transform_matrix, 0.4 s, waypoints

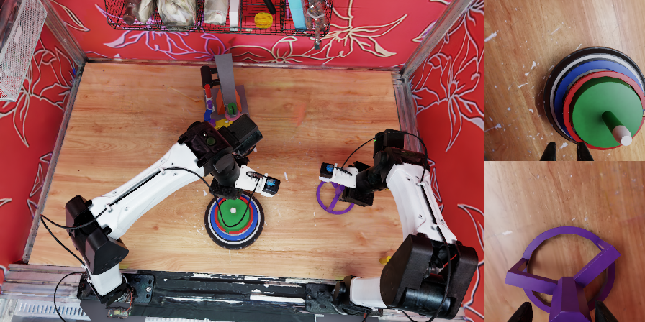R 281 -305 77, 6 26 -96, 97 -24 0, 49. L 245 -15 165, -7 -25 -97, -96 26 0, 15. Camera 24 -38 890, 38 2 -93, 5 -100 -1
right matrix: 0.236 0.970 0.060 0.281 0.936 -0.243 0.256 -0.305 0.263 -0.004 -0.965 0.077; gripper: 0.049
left matrix: -0.255 -0.965 -0.068 0.245 -0.933 0.264 -0.246 -0.015 0.255 0.000 -0.967 0.165; gripper: 0.015

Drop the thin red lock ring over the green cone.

right matrix: 0.245 0.968 0.063 0.287 0.934 -0.253 0.254 -0.304 0.261 -0.004 -0.965 0.072
left matrix: -0.255 -0.965 -0.068 0.245 -0.933 0.264 -0.245 -0.015 0.254 0.001 -0.967 0.165; gripper: 0.014
